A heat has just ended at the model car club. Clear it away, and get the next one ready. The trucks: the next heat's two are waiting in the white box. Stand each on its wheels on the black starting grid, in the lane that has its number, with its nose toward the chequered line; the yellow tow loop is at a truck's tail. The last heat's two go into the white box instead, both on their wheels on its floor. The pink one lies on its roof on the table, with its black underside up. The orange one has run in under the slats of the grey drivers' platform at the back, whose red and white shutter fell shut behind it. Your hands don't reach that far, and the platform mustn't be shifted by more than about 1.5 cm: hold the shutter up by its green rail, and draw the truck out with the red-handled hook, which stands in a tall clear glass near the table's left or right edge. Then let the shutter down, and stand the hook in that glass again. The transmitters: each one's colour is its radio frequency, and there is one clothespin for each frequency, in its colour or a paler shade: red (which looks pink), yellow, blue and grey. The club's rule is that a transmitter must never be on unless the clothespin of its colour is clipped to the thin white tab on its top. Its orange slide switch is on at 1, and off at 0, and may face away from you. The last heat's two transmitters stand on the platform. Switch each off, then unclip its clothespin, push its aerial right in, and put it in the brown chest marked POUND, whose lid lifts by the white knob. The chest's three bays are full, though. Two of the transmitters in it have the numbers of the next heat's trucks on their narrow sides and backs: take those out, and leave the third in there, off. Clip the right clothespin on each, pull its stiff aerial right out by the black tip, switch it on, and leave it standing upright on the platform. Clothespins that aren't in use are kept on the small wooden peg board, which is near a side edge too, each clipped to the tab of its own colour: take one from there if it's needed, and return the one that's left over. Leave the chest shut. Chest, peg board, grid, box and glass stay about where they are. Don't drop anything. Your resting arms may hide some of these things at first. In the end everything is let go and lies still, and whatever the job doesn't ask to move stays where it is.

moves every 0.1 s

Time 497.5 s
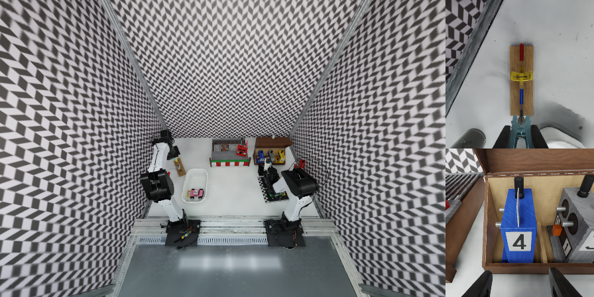C551 R577709385499531595600500501052 L411681382484594530588500547018

R500490506504502500500
R500490505504501500500
R500493503
R500496502
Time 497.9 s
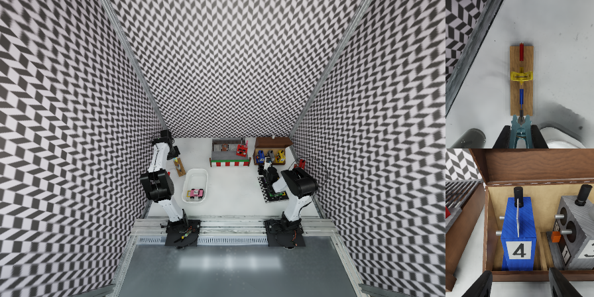C551 R577707386500527596600500500052 L411681382484594530588500547018

R500498501
hold
hold
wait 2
R499504507
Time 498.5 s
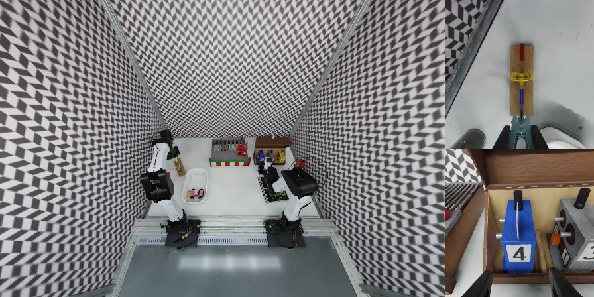C551 R577707387500527596600501500052 L411681382484594530588500547018

R499508515499501500500
R499510520
R500510521
R502508518
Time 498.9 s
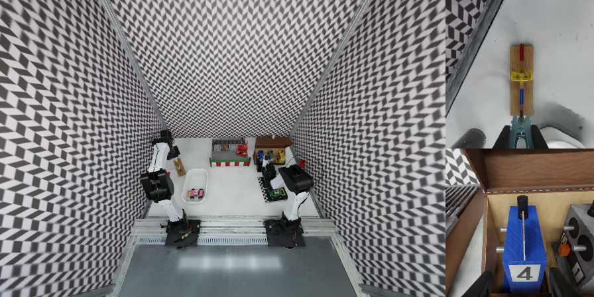C551 R576708393500525597600501500052 L411681382484594530588500547018

R503507517
R503508510
R504510503496500499500
R504512498496500499500
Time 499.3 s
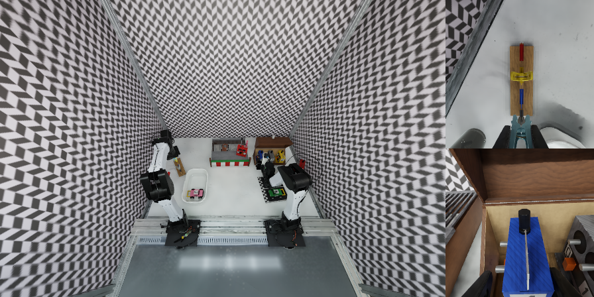C551 R576707397500524597600501499052 L411681382484594530588500547018

R503512498496500499500
R503511498496500499500
R503510498496500499500
R503508498497500499460
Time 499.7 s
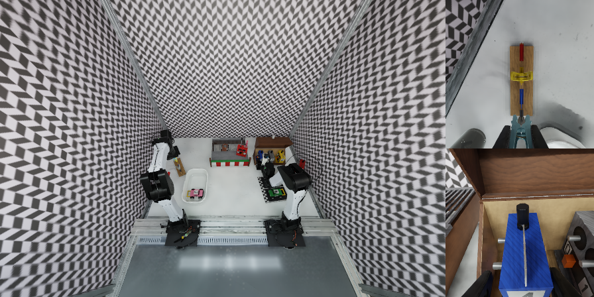C551 R576708397501525597600501499043 L411681382484594530588500547018

R502506499498500499460
R500505499498499500467
R500505499498500500467
R500505499498500500467
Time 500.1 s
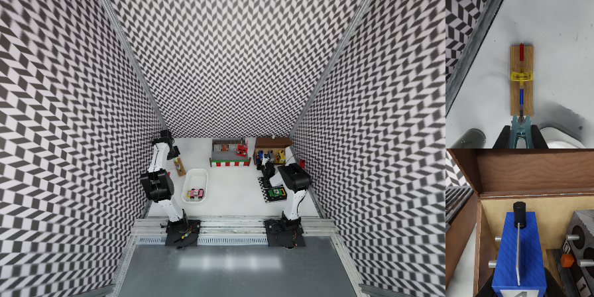C551 R577708397501526597600500499034 L411681382484594530588500547018

R500499499
R501494499
R501488499
R502482498
R503477498
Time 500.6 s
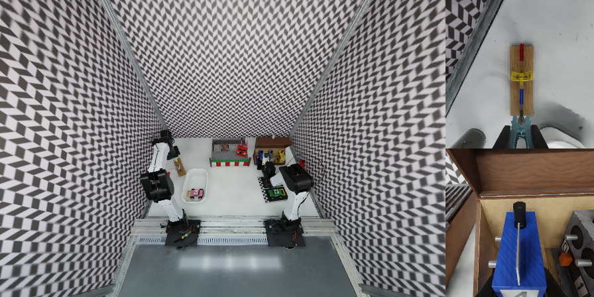C551 R577708396501529596600500499034 L411681382484594530588500547018

R504471500
R503465501503500501490
R504459502505500501490
R503460504507501501490
